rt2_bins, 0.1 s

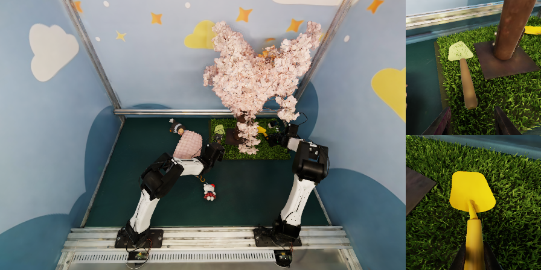R 546 -397 40, 71 27 -66, 34 -94 -2, 20. L 447 -63 78, 84 -33 -44, -37 -93 -1, 52. Camera -130 42 875, 64 -2 -77, -1 -100 2

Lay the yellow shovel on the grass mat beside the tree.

0 128 128 128 128 128 128 255 128 128 128 128 128 128 112
